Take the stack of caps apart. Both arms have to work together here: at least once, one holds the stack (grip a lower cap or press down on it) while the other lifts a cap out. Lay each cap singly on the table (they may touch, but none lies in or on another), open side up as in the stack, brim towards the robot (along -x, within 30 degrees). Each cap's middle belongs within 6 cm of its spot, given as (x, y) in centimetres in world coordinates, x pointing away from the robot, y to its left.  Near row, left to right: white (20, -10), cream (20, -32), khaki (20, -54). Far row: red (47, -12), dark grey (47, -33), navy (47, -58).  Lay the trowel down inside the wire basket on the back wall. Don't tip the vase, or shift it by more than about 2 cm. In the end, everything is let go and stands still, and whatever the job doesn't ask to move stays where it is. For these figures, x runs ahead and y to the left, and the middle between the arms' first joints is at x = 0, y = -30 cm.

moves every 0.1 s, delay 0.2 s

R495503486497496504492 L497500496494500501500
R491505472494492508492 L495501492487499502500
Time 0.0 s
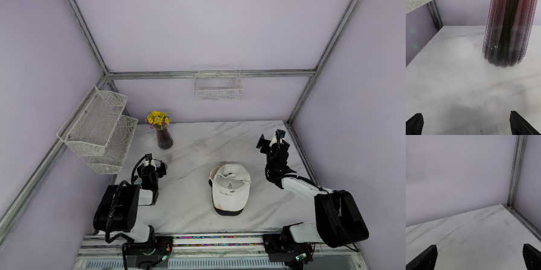C550 R587669385524517595597505475091 L426704368474538589597509524093

R490504467493491509495 L494499492486499502500
R488500463493489511492 L492496493484499503493
R485504462491487512492 L490502489480499504493
R486511465490488511500 L490506487480499504500
R484514463489487512492 L490506486479499504500
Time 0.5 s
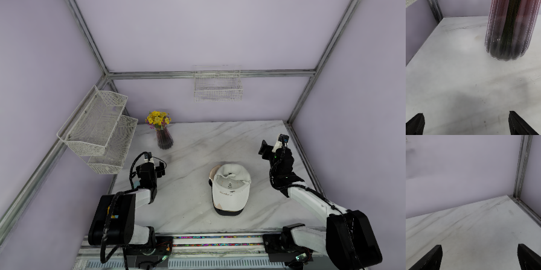C550 R583669372510526596598513486077 L424703366473551581596514523086

R484515461488487512492 L490506484477499504500
R486515464488489511495 L490503486480499504500
R487513462488488512491 L489500485480499505493
R486514460487487512492 L489500483479498505493
R487515462488489511500 L489499485481498505500
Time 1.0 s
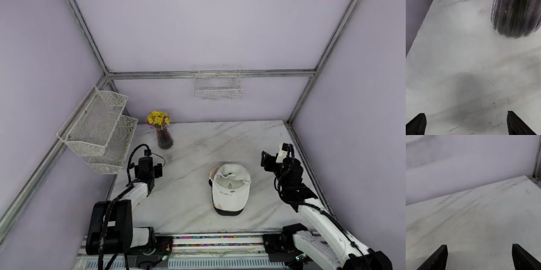C550 R578670359493535594597524498066 L422705362472567569596521519083

R485515459488488512492 L488499484480498505500
R483516457487487512492 L488502482478498505500
R486516461487488511495 L488503482479499505500
R485514459487487511492 L488504482478499505493
R484514457486486512492 L488504480477499505493
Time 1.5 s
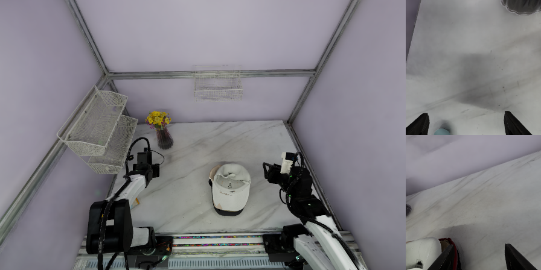C550 R574672344476542587592537508054 L420704359468579552595528515080

R484513460487487511495 L489502482479499505500
R482511458488486512491 L488501481479498505500
R480510455488485513492 L487501479477498505500
R483507459490487512500 L488500481479498505500
R481508457489485512492 L488500480478499505492
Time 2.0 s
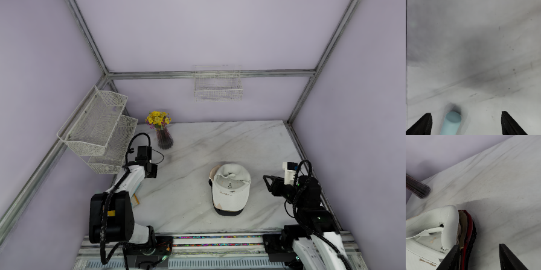C550 R571676330458549577585551514039 L417705354465588533594534508074

R479508456489484512492 L488499478477499505492
R480505460491485511495 L488499480479499505500
R476505475495487508500 L488498481480499505500
R475505489498490505500 L489498481482499504500
R476506499500493503500 L490497483484499504500
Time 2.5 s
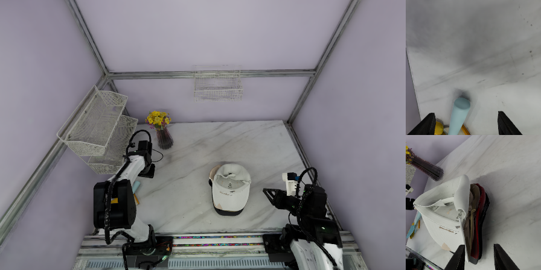C550 R566680318444552565576563515031 L415705351462592513593538502066

R486505509 L491497484486500504500
R494500515503505502500 L492497486487500504500
R497497517504505502500 L492497488489500503500
R499495515504505502500 L493497490491500503500
R499495511504503501500 L492496488488500503493
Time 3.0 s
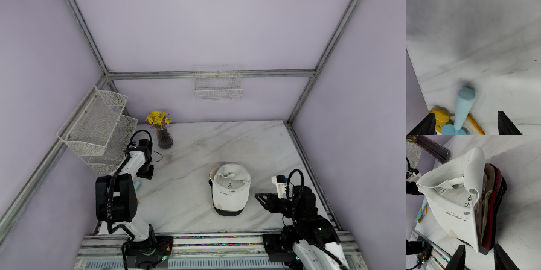C550 R558685316436552556572566520031 L413705348461592501592539497066

R500494508504502501500 L491496487485500504493
R500494506504502501500 L490496486483499504500
R500495505503502500500 L490496484483499504500
R500495504503501500500 L491496484486499504500
R500495503 L493495486490500503500
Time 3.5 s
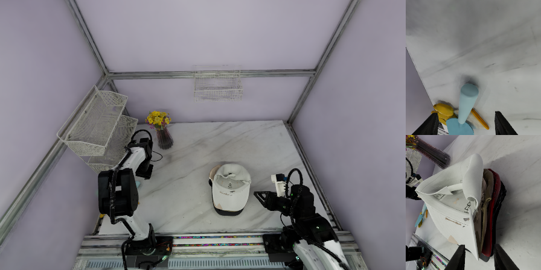C550 R558685318437552558572566519031 L412705346460591491591540493060

R501496503 L494495489493500503500
R500497502 L495495491494500503500
R500498500 L495495492495500503500
L495495493495500502500
L496496494496500502500
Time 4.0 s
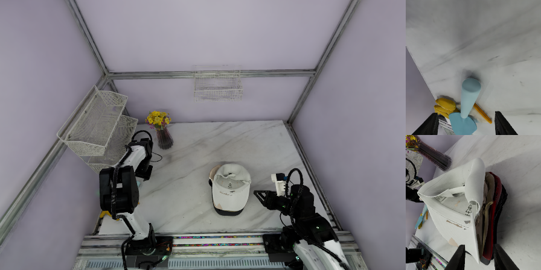C550 R558684319437550560572566521031 L411705344458590486591541491060

L497498496497500501500
L498500497
hold
hold
hold
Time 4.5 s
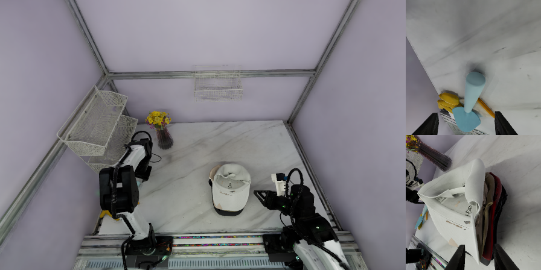C550 R558684319437550560572566521031 L410704343457589482590542490060

hold
R492501503498500500500 L499507501499505496492
R486504507497501500500 L498514500498509492492
R480509515497502500500 L498521499497512488487
R481513524499505501500 L500526498496514485491
